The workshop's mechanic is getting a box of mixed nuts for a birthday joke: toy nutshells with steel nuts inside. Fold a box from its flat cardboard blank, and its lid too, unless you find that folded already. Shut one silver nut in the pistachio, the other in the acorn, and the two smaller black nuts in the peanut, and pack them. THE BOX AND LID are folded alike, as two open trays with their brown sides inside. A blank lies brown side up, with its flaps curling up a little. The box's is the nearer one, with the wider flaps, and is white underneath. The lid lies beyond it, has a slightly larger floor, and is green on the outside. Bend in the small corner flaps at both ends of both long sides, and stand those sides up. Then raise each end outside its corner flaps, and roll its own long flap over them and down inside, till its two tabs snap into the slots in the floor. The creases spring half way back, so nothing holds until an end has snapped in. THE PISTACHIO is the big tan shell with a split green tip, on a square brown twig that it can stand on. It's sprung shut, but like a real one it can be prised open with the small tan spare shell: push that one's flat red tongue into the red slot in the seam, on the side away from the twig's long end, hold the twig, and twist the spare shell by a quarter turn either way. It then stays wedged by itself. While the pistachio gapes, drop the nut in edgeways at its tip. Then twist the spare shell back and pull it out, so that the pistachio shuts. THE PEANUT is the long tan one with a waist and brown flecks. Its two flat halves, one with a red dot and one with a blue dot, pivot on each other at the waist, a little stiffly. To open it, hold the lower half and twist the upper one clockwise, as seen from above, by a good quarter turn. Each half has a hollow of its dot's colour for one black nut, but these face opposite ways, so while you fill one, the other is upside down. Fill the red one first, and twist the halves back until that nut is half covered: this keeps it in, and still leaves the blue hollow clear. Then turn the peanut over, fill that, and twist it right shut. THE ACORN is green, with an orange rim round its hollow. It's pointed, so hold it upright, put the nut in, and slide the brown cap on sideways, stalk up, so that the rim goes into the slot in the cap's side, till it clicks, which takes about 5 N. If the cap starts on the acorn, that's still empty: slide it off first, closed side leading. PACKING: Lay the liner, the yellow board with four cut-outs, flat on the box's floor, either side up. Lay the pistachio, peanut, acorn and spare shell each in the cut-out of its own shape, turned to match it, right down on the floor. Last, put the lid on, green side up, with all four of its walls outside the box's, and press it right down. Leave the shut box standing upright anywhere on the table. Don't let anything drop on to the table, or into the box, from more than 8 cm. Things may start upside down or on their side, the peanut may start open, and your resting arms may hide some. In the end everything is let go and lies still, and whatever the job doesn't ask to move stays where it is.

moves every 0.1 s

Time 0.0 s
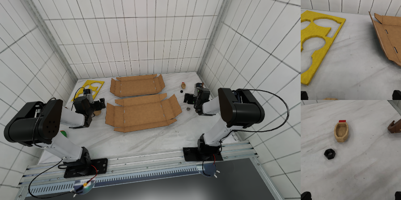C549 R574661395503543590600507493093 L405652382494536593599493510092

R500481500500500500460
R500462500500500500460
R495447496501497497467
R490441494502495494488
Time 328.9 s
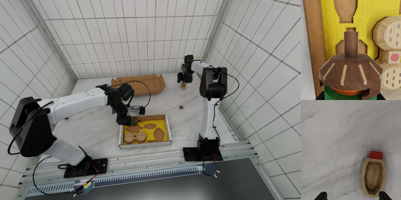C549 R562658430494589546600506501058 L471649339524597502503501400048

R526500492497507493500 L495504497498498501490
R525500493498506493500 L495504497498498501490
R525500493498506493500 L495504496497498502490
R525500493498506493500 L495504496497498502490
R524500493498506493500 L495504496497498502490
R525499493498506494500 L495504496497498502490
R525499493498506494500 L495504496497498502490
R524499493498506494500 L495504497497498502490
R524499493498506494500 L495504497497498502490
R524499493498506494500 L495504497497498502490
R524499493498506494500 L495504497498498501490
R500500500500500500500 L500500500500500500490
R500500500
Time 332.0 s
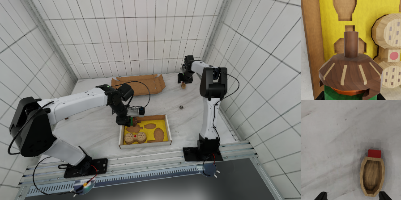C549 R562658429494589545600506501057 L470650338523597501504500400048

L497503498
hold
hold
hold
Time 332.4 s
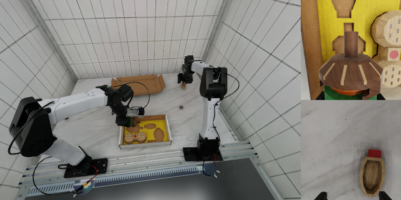C549 R562658429494589545600506501057 L469650338522597500505499400048

R506498499500502498500
R517497496499505495500
R522497495498506494500
R520496495498505495500
R514496495499504496500
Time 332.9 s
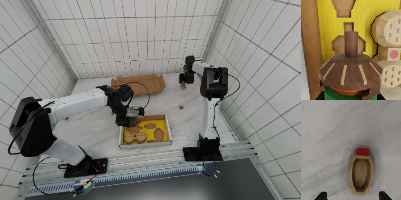C549 R566659429500589545600502497057 L469651338522597500505499400048

R508495496499502498500
R504495497
R503494497
R503494498
R503494498
R503494498
R503494498
R503494498
R503494498
R503494498
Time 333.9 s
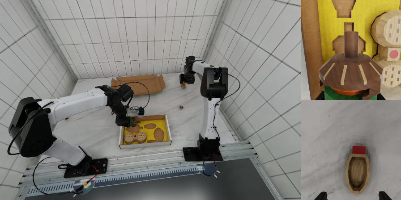C549 R567659428501590544600501497057 L469650338523597500505499400048

R503494499
R503493500
R502493501
R502493502
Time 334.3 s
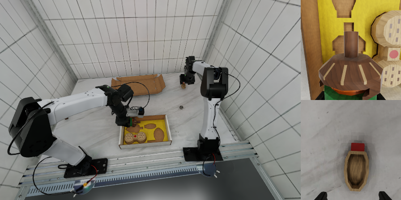C549 R567660427501591542600500496057 L469650338523597500505499400048

R502492502
R501492502
R501492502 L505506502501500493490
R501492502 L508512503503499485490
R501492502 L510518504504499482490
R501492502 L514518506506500482490
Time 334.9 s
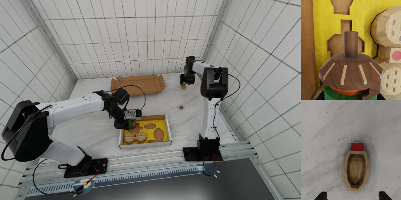C549 R568659427501590543600500496057 L468656336531595501508498400048

R501493502 L518516510506501486490
R501494502 L517514511506502490490
R501496502 L514512511505502493490
R501498502 L511510509503502495490
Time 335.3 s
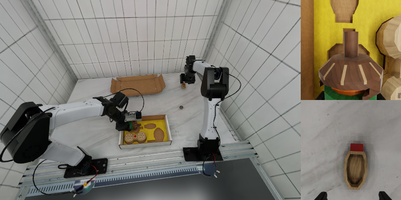C549 R568658427501590543600500496057 L470660337538592505508502400048

R501498502 L508511506502502497490
R500498502 L507512504501502497490
R500498502 L506512503
R500498502 L505512503
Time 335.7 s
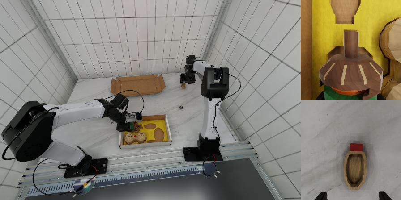C549 R568658427502590543600500496057 L471663338539592505508502400048

R500498502 L505512503
R500498502 L505512503
R500498502 L505509503
L505506503
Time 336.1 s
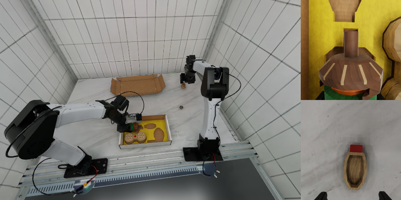C549 R568658428502590544600500496057 L471665338540592506508503400048

L505504503
L505504502
L504504502
L504504501
L504504501
L504504501
L504504501
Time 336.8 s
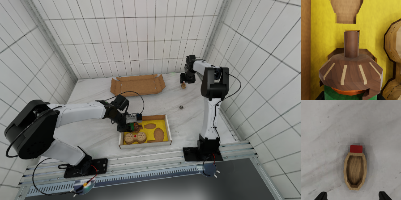C549 R568657428502590544600500496057 L471665338540591506508503400048

L504504501
L503503501
L503502501
hold
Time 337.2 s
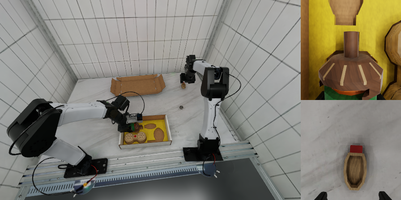C549 R568657428502590544600500496057 L472666338541591505508502400048

hold
hold
hold
R501511502500502500500 L500500500500500501514
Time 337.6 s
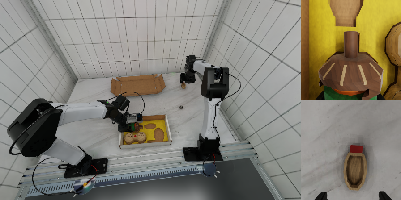C549 R568657428502590544600500496057 L472666339541591505507502400049

R503520504 L500500500500500501511
R503527505500503500500 L500500500500500501508
R503535505499503500500
R502539505497502500500 L499489500
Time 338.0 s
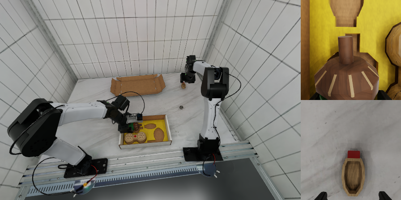C549 R568659430503588547600501493057 L472666339541591505507503400059

R501541505496501500500 L499477500
R501541505496501500500 L499466500
R501536506 L498458499
R501528505 L495457496
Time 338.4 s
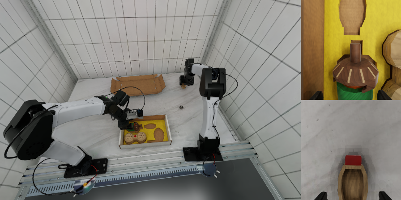C549 R569666431503589545600501493057 L473657341542590507507504400059

R501523504 L493460494
R501518503 L476469494500491501500
R500518502 L460475495502484499500
R500518501 L441484497505475497500
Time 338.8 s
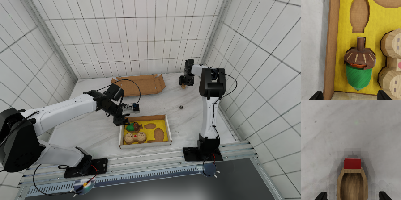C549 R569666432503589545600501492057 L467646342544589514516508402059

R500518501 L433492499506469496500
R500518500 L431501500507467495500
R500518500 L432503504508466495500
R500518500 L437503506509467494500
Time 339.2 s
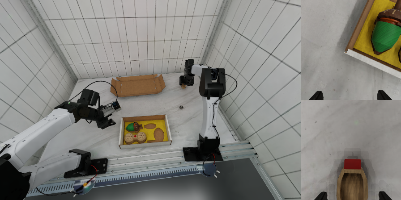C549 R569666432503589545600501492057 L443646342539584537550514415059

R500518500 L442501508510470493500
R500518500 L445501508510472493500
R500517500 L447501509511473493500
R500512499 L447501509512474493500
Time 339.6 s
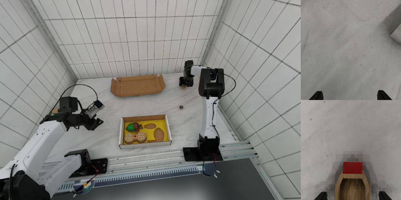C549 R569670432503590544600500492057 L421648343527578556578516440059

R500506499 L446501510513474494500
L442501511514473494500
L440500512515473494500
L436501513515471494500
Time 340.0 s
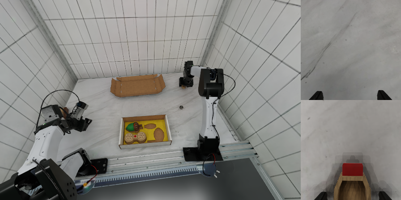C549 R569671432503590544600500492057 L401650343510570571594516470059

R500502499 L434500515516470494500
R500502498 L435501515516470495500
R500502498 L436498515516470496500
R500501498 L439495515516472498500
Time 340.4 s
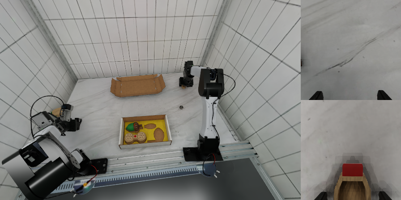C549 R569670432503590544600500492057 L382656345493564577600508502059

R500502498 L442494514515473499500
R500502498 L448497511513475500500
R500502498 L452498508512477501500
R500502498 L459499506510480502500
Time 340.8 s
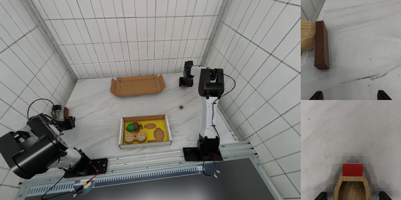C549 R569670432503590544600500492057 L369659347479558579597503524059

R500502498 L464499504509483502500
R500502498 L471498503507486503500
R500502498 L475497502506488503500
R500502498 L481496501505490503500
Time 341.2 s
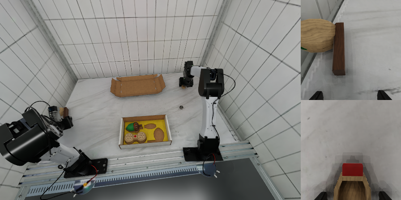C549 R569671432503590544600500492057 L362661348472554579594501533059

L484496499504491502500
L488496498503493502500
L490496497502494502500
L492497497501495502500
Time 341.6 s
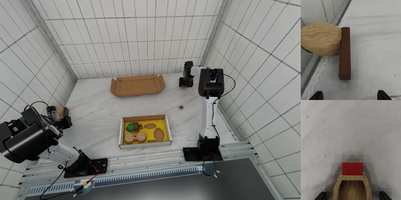C549 R569671432503590544600500492057 L360660348469552580593501536059

L493498497501495501500
L493499497500495501500
L494499497500495501500
L494499497500495501500
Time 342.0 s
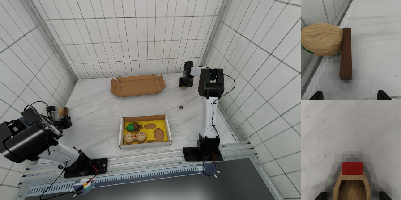C549 R569671432503590544600500492057 L360660348468552580593501536059

L494499497500495501500
L495499497501496501500
L495498497501496501500
L495499497501496501500
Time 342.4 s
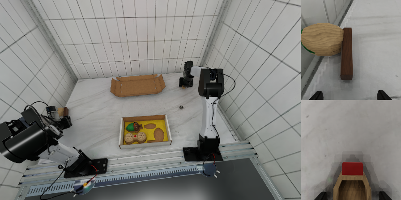C549 R569671432503590544600500492057 L360660348468552579593501537059

L495499497500496501500
L495499497500496501500
L495499497500496501500
L495499497500496501500
L495499497500496501500
L496499498501497501500
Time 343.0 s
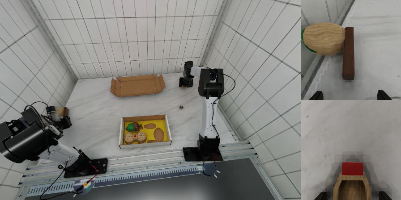C549 R569671432503590544600500492057 L359660348467552579592502538059

L497498498
L497498499
L498498500
L498498500
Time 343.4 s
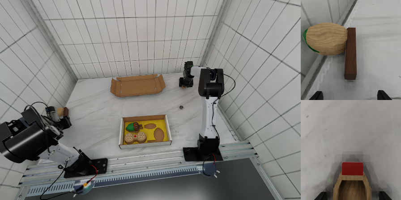C549 R569671432503590544600500492057 L359660347466551579592502539059

hold
hold
R500499500500500500492 L496503509500500501492
R500499500500500500492 L492507517500501501492
R500499500500500500484 L492506516500501501484
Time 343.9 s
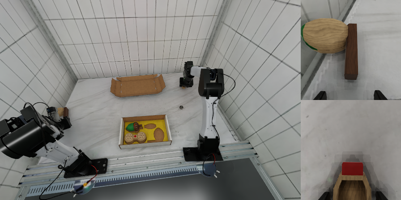C549 R569671432503590544600500492048 L359664349466553578592501539049

R500500500500500500484 L490501520501502503487
R500500500500500500484 L488495521503502505492
R500500500500500500484 L489496520503502504500
R500500500500500500484 L491498517502501503500
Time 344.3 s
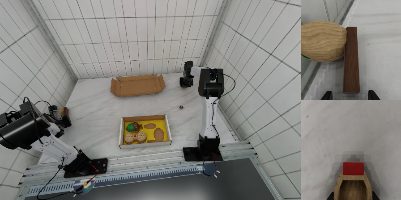C549 R569671432503590544600500492035 L356666353467553578593502538038

R500499500500500500492 L492497515502500503500
R500500500500500500492 L493497515502500503500
R500500500500500500492 L494497512
L494497511
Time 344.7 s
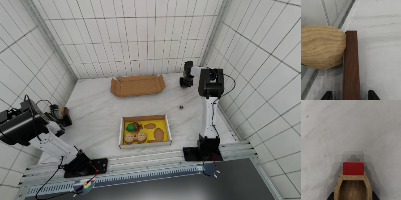C549 R569671432503590544600500492035 L355667355466552578593503538038

L494497512
L493498514
L494499513
L495498510
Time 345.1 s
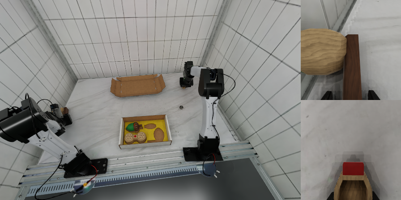C549 R569671432503590544600500492035 L354668358466552578592503538038

L496496507
L497495506
L497495506
L497495506
L497495506
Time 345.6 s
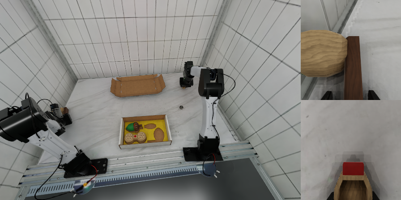C549 R569671432503590544600500492035 L354667358466552579592503538038

L498497505
L500499503
hold
L501501501500500499491
